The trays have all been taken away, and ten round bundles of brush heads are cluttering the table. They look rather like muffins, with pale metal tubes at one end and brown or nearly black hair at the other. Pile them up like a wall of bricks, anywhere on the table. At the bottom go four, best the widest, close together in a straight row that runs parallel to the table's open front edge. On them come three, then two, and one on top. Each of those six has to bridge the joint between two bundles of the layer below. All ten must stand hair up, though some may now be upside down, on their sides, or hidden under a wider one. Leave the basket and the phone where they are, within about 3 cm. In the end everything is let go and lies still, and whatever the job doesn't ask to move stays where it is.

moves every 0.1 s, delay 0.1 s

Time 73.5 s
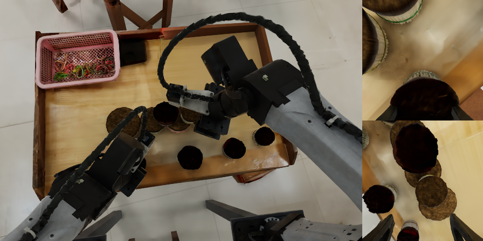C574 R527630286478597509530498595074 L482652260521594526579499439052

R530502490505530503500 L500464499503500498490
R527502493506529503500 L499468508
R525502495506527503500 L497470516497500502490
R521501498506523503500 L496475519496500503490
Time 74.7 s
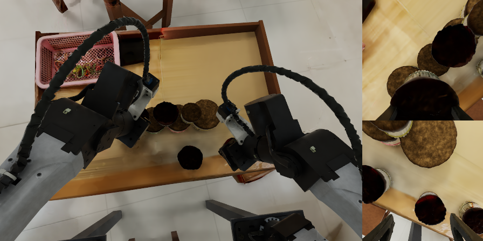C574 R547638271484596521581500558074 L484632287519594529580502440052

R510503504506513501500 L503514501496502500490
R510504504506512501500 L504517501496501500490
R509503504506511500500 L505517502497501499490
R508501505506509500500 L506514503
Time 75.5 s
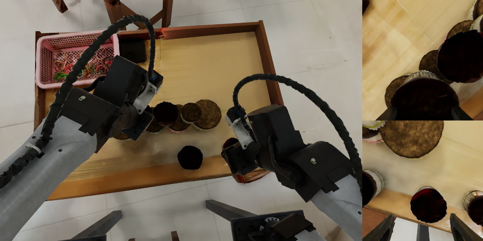C574 R550641269486596524589501545074 L486637290518595527579502439052

R507499506506506500500 L504513498
R505498507506505500500 L503511496497501499490
R505497508505504500500 L502509495497501499490
R504497507505503500500 L502509495497500499490
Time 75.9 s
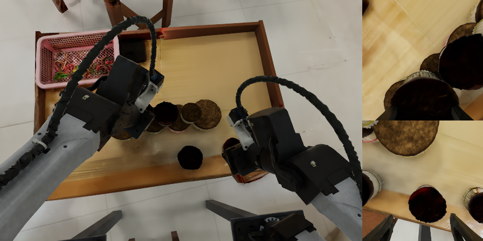C574 R551642269487596525591502542074 L486638291519594527579502439052

R504497507505503499500 L502508495497500499490
R504497506505503499500 L502508495497501499490
R503498506505502499500 L501508495497501499490
R502498504503501500500 L501506496
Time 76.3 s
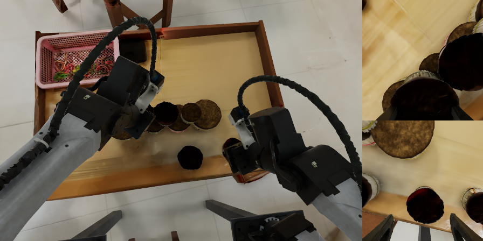C574 R552642270488596527592500540074 L487639291519595526579501439052

R501499503 L501503498
L501500499
hold
hold
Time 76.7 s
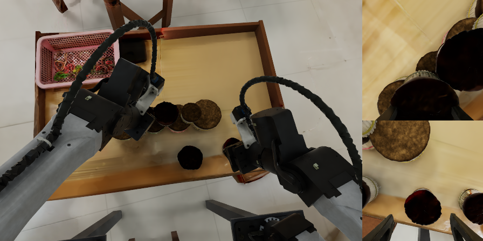C574 R552641270488595529592500539074 L487641290520595524579499438052

hold
R501512500 L499504500499500501490
R501523500 L500508500498500501490
R501531499 L500508500
R499533501 L500506500
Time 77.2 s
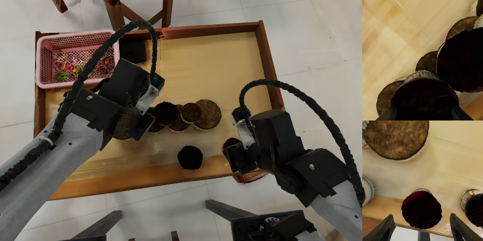C574 R553645270488595529592500538074 L487642290520595523579499438052

R497523505
R496516507503499501500
R496507507503499501500
R497503505
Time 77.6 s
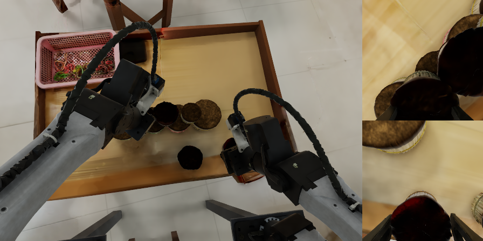C574 R553653270489595528592500538074 L487643290519595523579499438052

R498502502 L500500500500500500527
R499502500 L500500500500500500527
R499503499 L500500500500500500522
R500503499
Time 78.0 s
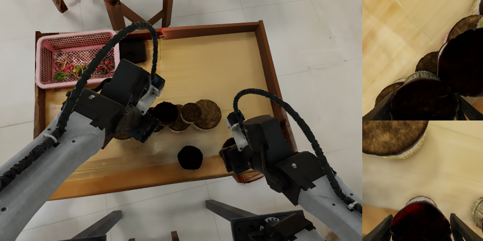C574 R552653271488595530592500538074 L487643290519595523579499438077

R500503498
R500502499
L500492499501500500500
L500484499503500499500
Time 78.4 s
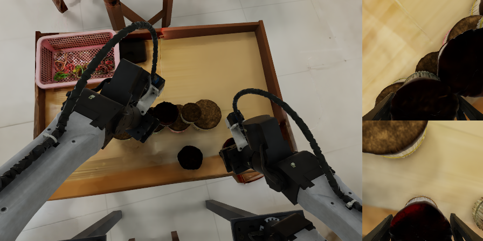C574 R552654271488595529592500538074 L487643290519595523579499438078

L500470500507500497500
L500456500511500495500
R500500500500500500460 L498452499510499496500
R500500500500500500460 L497458498506499497500
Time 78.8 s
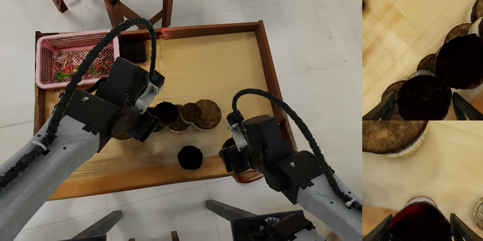C574 R553654271488595529592499539065 L487636291522593529579500438078

R500500500500500500471 L485469493501497500500
R500500500500500500481 L475474490499495501500
R500488500504500502481 L463475485499494500500
R500476500508500504481 L456475483500493500500
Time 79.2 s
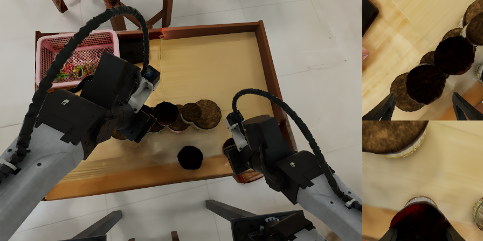C574 R553654271488595529592499539045 L484629289522593531580500440078

R499477500508500504490 L468483485500495500500
R499470500505498502490 L469491482498496501500
R499468498500497500490 L467494481497496501500
R499472499499497500490 L471495483497497501500
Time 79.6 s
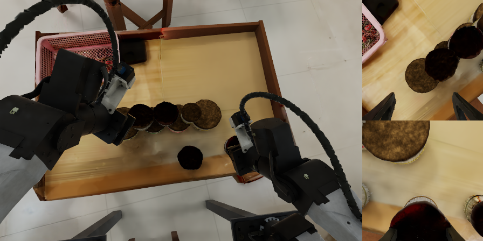C574 R552647271486592536592499539045 L473624286520592533584500447078

R490464506500494501490 L472492485499497501500
R484463507499491500490 L476491485499499501500
R478458509498488500490 L473493483498498501500
R481467506499490500490 L478493486
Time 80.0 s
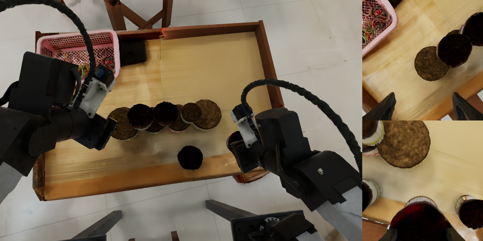C574 R551638273485592535590498544045 L464623283518593532587500451078

R476475505498489500490 L479494485499498500500
R471482506496489500490 L478494485499498500500
R463480513496487500490 L473494483499497500500
R470480512499490501490 L479493486
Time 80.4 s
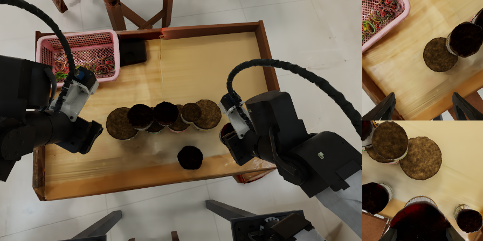C574 R543631277483594531584497554045 L456622281516594531589500455078

R469481512500490502490 L480493485499499500500
R467483512499489501490 L479494485498499500500
R459482516498488501490 L475494483498498500500
R466484513499490502490 L481494485
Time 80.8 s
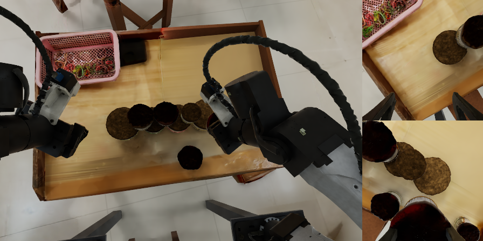C574 R534627282481594528578497562045 L449621279515594531591499458078

R467485512498490502490 L482494484499499500500
R467487511498489501490 L481494484499499500500
R462487514498488501490 L478494483499498500500
R466489511498489501490 L482494485
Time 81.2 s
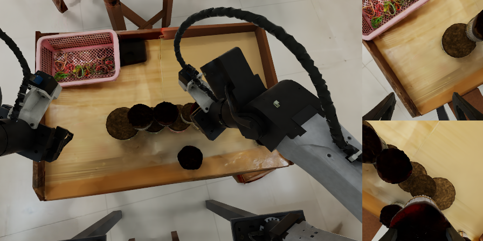C574 R525625287480594526573497569045 L443620276514594531592499461078

R476498505498491501490 L485495486499500500500
R483505502498493501490 L488495487498500500500
R487509500498494501490 L488494488
R487508501499495502490 L490494489
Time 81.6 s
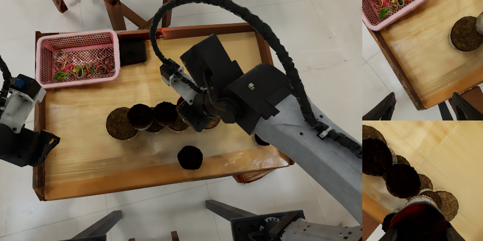C574 R517626291479595522566497575045 L436620273512595530593499464078

R487506502499496503490 L492492491500500500500
R487505502500496503490 L494492493
R488506501499496503490 L495491494
R488506501499496503490 L494491494
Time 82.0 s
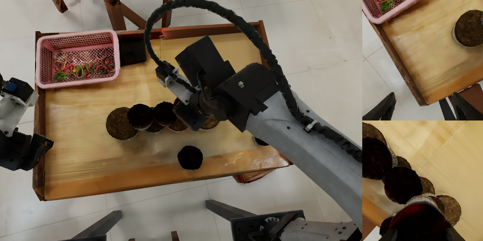C574 R516628292479595521564497577045 L433620272512595528594499465078

R488507500499497503490 L494490494502500500500
R489505500499497502490 L496490495
R491503499499497502490 L498490496
R493501498499498502490 L500490497
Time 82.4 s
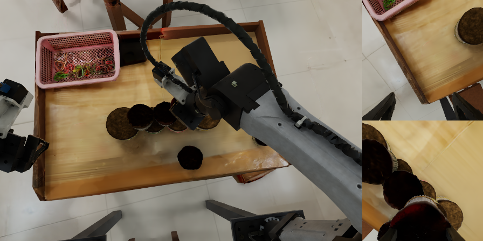C574 R514630293478595521562497578045 L431620271511595528594499466078

R493499498499498503490 L501490497
R493499498499499503490 L501490497
R494499498499499503490 L501490497
R495499498 L500491498
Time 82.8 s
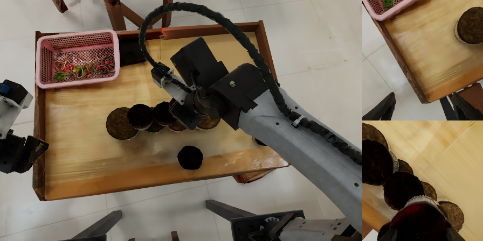C574 R513631293477595520562498579045 L431620270512595528594499465078

R496500498 L500494499
R498500499 L500498500
hold
hold
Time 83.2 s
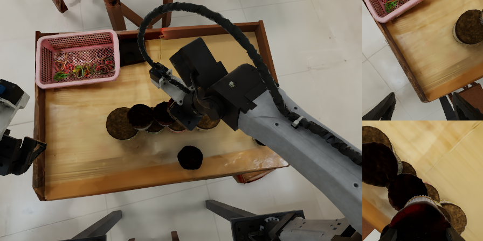C574 R512631293475595520561499579045 L431618270512595530594499465078

hold
R500505500499500499490
R500509499497500498490
R500509499497500498490
R500506499
hold
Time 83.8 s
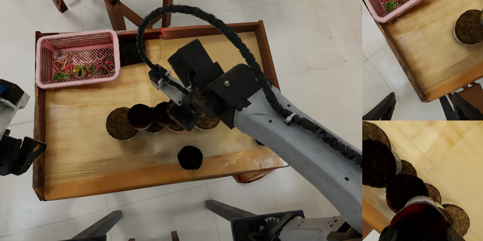C574 R512633292476596518561500579045 L431618270512595530594499465078

hold
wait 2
R500500499500500500528 L510502500500501500500
R500500499500500500528 L520504499499503500500
R500494500501500501521 L532507498500505500500
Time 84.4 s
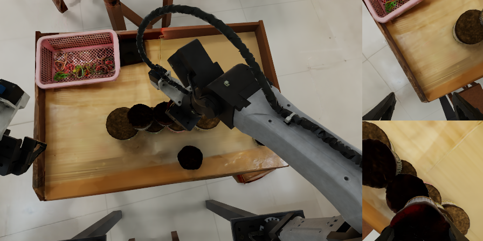C574 R512633292476595518561500579061 L432618270512595530593499464078

R500488500502500502500 L539511497500506500500
R501484500503500503500 L536512495500504501500
R501473501506500505500 L535512496500503502500
R500462501509500507500 L535512498500502502500
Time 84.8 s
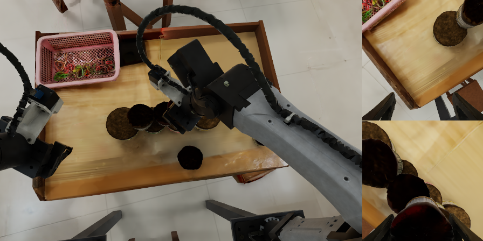C574 R512633292476595517561501580072 L445620269517595527589498454078

R501457501510500508500 L533511498500502502500
R506459501508502506500 L533512498501501502500
R511466500505504504500 L534513499501501502500
R513472499503505502500 L532513499501501502500
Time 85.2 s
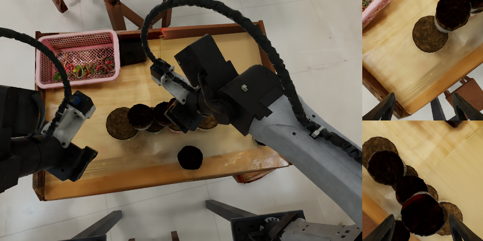C574 R512624292471593523560499580072 L458622268519595526585498447078

R525481497502509501500 L531513500501501502500
R538488497502514501500 L530515501500501502500
R548495495502517500500 L533517500500502502500
R552503493501518499500 L534516500500502502500
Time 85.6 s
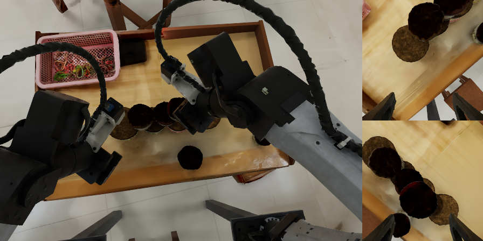C574 R518621290472593525566500575072 L471624267521595525581498441078

R549506495501518499500 L534515500500502502500
R548508497501518500500 L534515501501502502500
R533503500503514500500 L522510503
R532502500504513500500 L523507505503500501500
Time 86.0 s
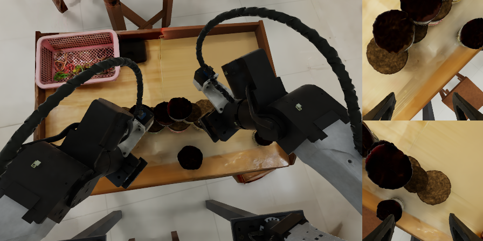C574 R533625286478594526577501564072 L483628265522595521576497435078

R535503500504514500500 L527506506503501501500
R543507498503516500500 L534508506503502501500
R534503500503513500500 L527506505503502501500
R533503500503513499500 L526505505503501500500
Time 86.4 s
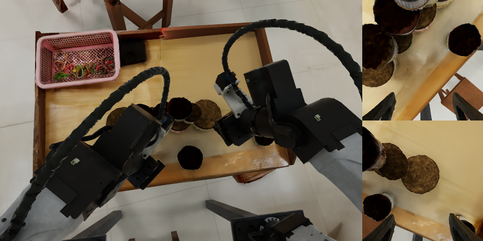C574 R543628284481594527585501553072 L492631264522596519572497431078

R535505499503514499500 L528505505503501500500
R544509496503516499500 L536507506503503500500
R534505498503513499500 L527506504503502501500
R533505498503512499500 L526507504503502501500
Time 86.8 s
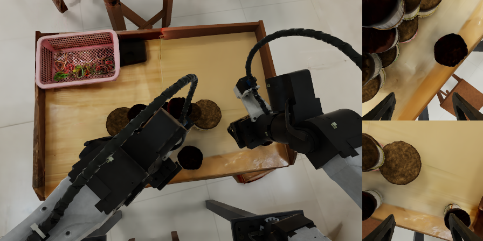C574 R554632283485595528591502541072 L501633264524595518568497427078

R535506499503512499500 L528507504504502501500
R541510496502514498500 L533508505504503501500
R532506497503511498500 L528508503503502500500
R524506498503508498500 L521509504503501500500
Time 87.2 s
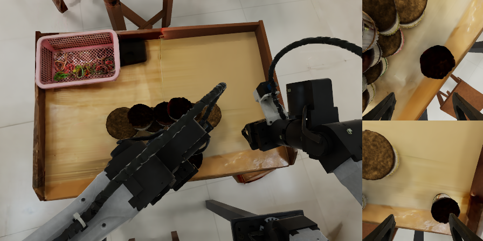C574 R564635281490595528596502528072 L510635264525595517564497423078

R521507499504507498500 L516509505503500500500
R521509500503507498500 L516510505503501501500
R519507500503506498500 L516510504
R516504501504505498500 L513508503503501501500
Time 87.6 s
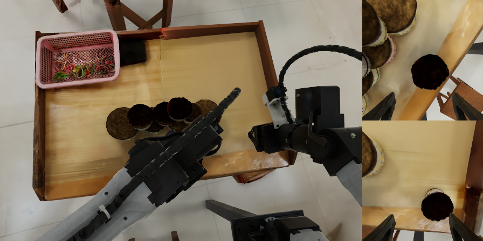C574 R569638279492596528598502521072 L515637264525595517562497422078

R514503501504504498500 L511506504
R513504500503503498500 L509506504
R513502501504503498500 L509506504503500500500
R513503501503503498500 L509507503
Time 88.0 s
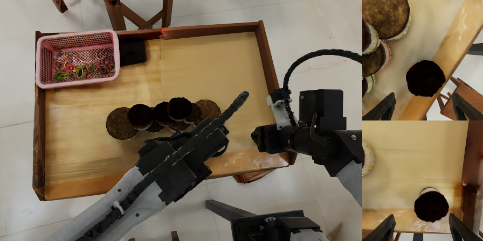C574 R572640279494596528599502517072 L518639264526595516560497420078

R512503501503503498500 L508507503
R509501501503502498500 L507506503
R507500501503501498500 L505504503
R506499500503501498500 L504503503
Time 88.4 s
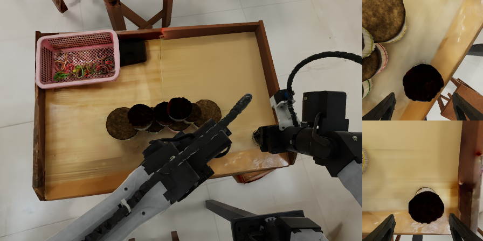C574 R574642279494596529599501514072 L520640264526595516560497420078

R506499500503501498500 L503502503
R505499500502501498500 L502503503
R505498500503501498500 L502503503
R505498501502501498500 L502503502
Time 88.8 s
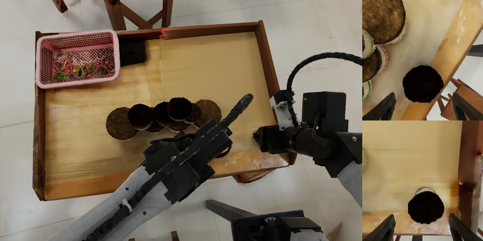C574 R574642279494595529599501514072 L520640264526595517560498420078

R504498500 L501502502
R503499501
hold
hold
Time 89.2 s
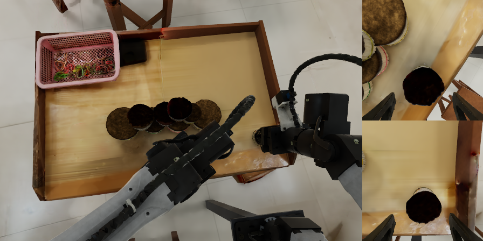C574 R575641279496595531599500514072 L521641264526595519561499421078

hold
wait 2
L500511500
L500522501
L499532500
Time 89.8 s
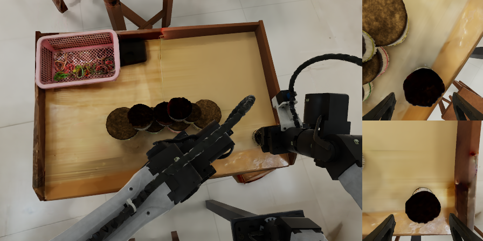C574 R575641279496595531599500514072 L522642265526595520561500421078

L496538498
L496531498
L498521499
L500511500
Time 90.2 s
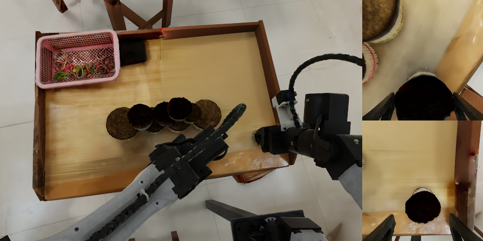C574 R575641279496595531599500514072 L521651265525595518561500421078

L499506499
L497506498
L495507497
L494507496
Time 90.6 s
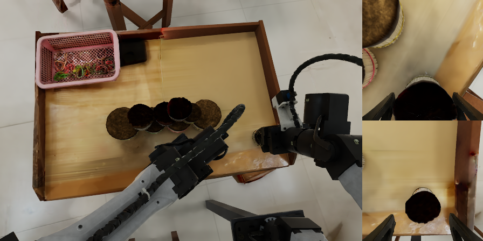C574 R575641279496595531599500514072 L522652266527594520561500421078

L494507496
L494506496
L497503498
L498502499499501501460
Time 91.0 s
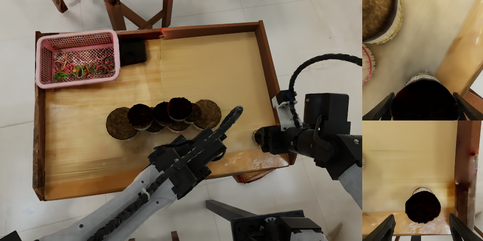C574 R575641279496595531599500514072 L521653265526595519561500421078

L500501499499501501460
L500501499499501501467
L500501499499501501476
L499501499499501501476
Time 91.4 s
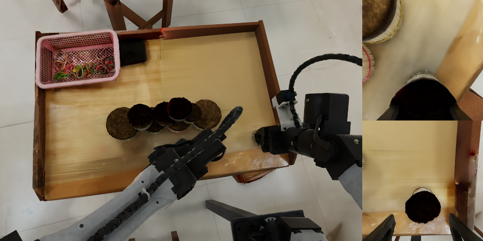C574 R575641279496595531599500514072 L521653265526595519561500421051

L500501499500501501476
hold
hold
L499489500501500498490
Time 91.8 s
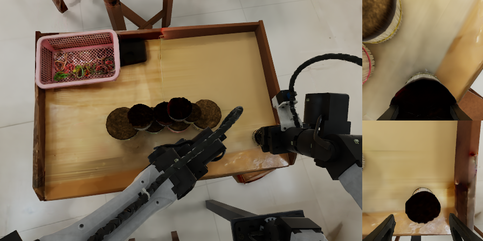C574 R575641279496595531599500514072 L521653265526595519560500420051

L499476500503500496490
L499464500503501496490
L500453500503501496490
L498434507503503496490
L495422513503505495490
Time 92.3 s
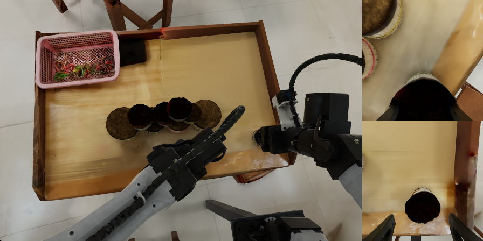C574 R575641279496595531599500514072 L520649264524595518559500419051

L483420520503506496490
L471425522502507497490
L462435523500509499490
L459441523499510500490
